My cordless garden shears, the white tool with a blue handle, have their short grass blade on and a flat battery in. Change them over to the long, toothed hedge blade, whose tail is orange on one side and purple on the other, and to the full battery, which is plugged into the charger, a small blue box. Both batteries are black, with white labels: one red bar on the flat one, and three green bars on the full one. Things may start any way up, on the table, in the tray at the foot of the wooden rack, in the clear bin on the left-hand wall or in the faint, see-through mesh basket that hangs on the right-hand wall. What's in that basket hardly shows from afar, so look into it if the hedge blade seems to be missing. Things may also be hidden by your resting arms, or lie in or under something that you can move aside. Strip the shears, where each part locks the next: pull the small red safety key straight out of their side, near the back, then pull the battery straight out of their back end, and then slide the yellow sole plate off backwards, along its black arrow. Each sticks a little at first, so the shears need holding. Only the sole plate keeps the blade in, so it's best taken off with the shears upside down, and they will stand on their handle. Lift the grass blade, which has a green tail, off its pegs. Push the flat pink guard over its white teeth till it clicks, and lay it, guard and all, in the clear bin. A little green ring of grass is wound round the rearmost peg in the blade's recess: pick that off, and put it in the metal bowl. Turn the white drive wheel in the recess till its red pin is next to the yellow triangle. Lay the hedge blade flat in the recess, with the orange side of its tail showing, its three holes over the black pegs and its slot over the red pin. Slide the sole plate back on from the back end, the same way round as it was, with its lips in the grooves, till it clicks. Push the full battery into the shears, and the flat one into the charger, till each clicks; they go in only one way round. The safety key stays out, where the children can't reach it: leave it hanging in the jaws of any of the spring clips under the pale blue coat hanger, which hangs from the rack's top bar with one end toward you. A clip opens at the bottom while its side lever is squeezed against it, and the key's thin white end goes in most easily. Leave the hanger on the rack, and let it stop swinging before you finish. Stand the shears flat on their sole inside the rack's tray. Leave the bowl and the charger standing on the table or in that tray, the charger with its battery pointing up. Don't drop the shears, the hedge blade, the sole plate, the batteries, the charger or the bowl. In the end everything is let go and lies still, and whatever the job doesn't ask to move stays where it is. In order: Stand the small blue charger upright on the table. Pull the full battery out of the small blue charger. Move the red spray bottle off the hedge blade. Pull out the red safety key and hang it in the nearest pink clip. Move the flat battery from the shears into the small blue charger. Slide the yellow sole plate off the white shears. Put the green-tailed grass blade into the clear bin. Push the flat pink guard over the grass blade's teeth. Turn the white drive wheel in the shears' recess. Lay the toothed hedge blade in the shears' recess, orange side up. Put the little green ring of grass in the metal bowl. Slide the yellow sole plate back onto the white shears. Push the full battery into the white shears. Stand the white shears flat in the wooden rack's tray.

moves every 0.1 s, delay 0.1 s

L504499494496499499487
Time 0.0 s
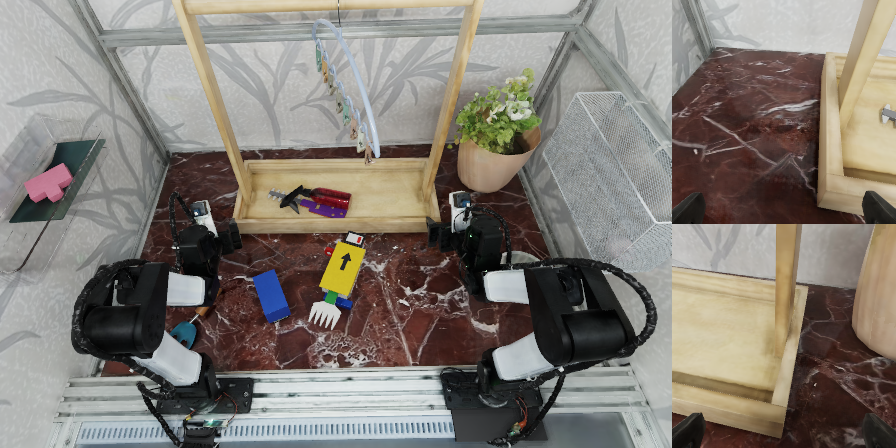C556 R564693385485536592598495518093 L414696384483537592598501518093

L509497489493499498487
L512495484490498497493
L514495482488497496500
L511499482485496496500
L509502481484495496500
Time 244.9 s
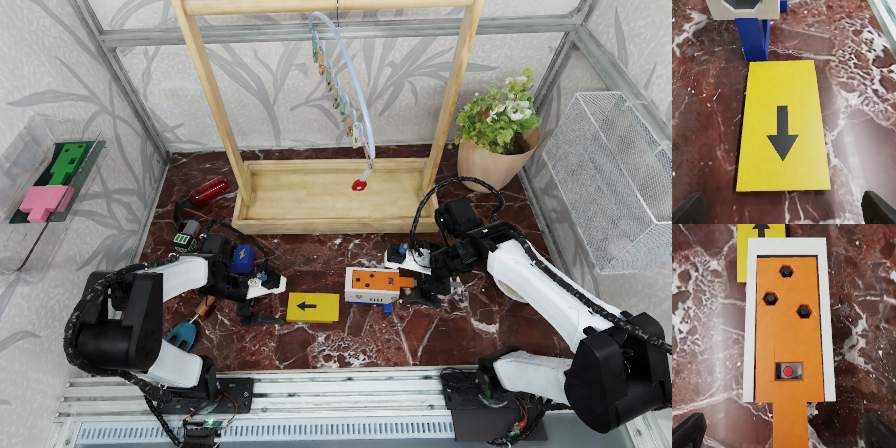C556 R532687338443582505508499600092 L462707334579562498495503400092

R495496501500500504500 L504494500498499496500
R495496502500500504500 L504494500498499495500
R496497502500500503500 L504493500498499495500
R497498501 L504494500498500495500
R498499501 L504494500499500495500
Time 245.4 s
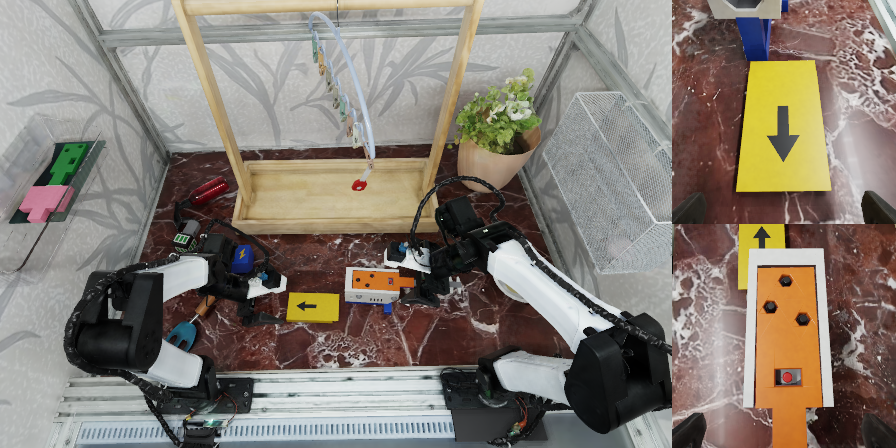C556 R531686338440580505508500600092 L462707334579561498496502400092

L504495499499500496500
L502497498
L501499498
hold
hold
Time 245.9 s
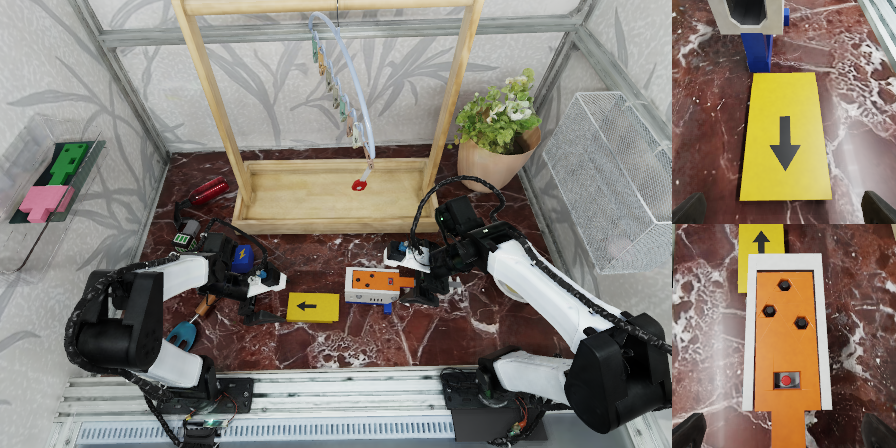C556 R530686338440579505509500600092 L463705334581558498496502400092

hold
L500501498
L500501498
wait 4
R495510501 L504508499
R490518501500500501500 L508513500
R488524502 L510516501
R490519501 L508513504
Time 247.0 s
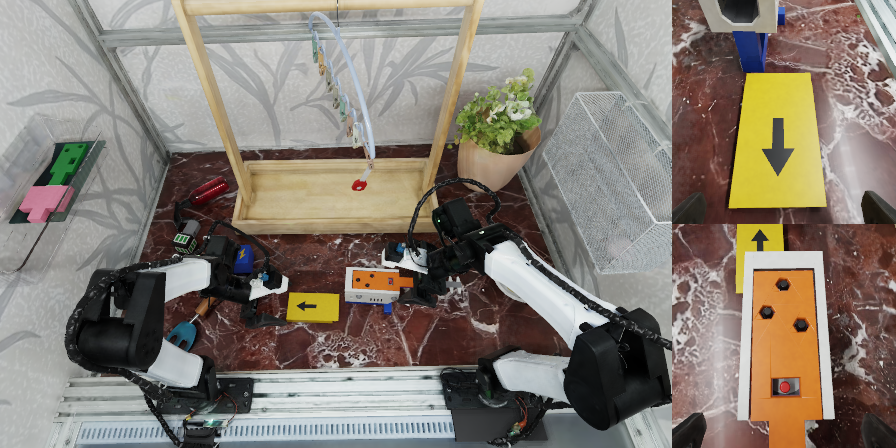C556 R529689338439579505508501600092 L464707333581558496495500400092

R491513505 L507512507
R492510505503501501500 L507512508
R494512504 L507513507
R496512502 L506512506
R497509502 L505509507
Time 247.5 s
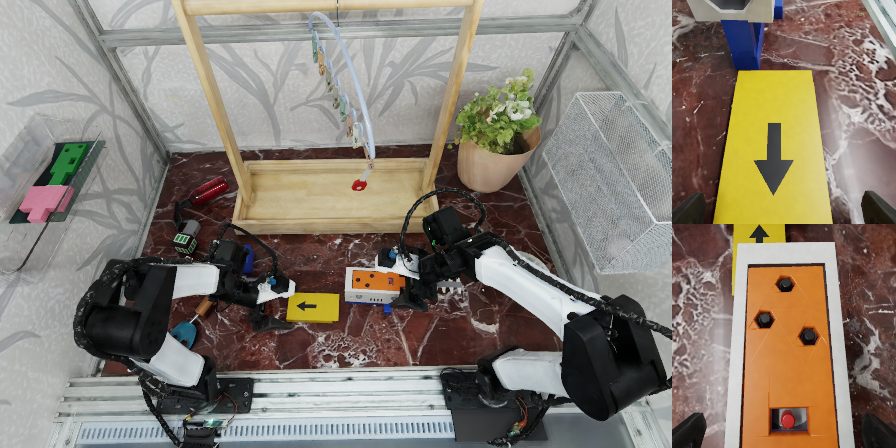C556 R526694338438578504509501600092 L468712332582557496495499400092

R498506502 L505509507502498501500
R499505502 L505510506
R500505501 L505511505
R501505500 L503509506
R501505499 L501506507503499501500
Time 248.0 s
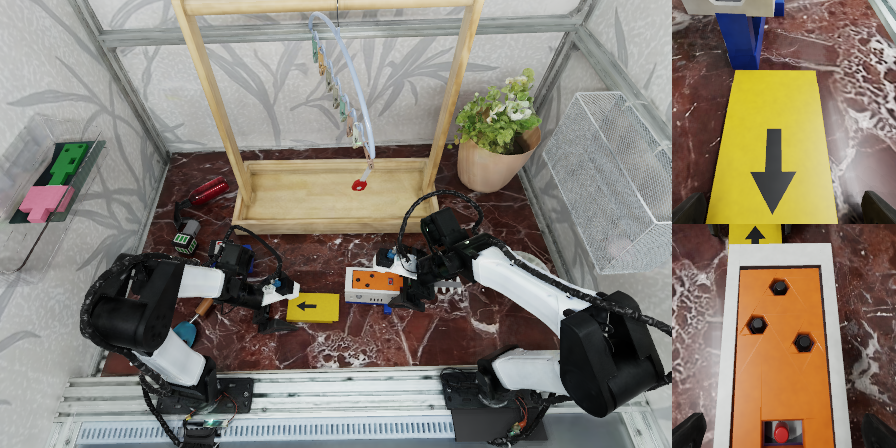C556 R525695339437578505509500600092 L470714332582557496496499400092

R501505499 L500505507503499502500
R501504499 L499505505503499502500
L499505504
L499505503
L499504503
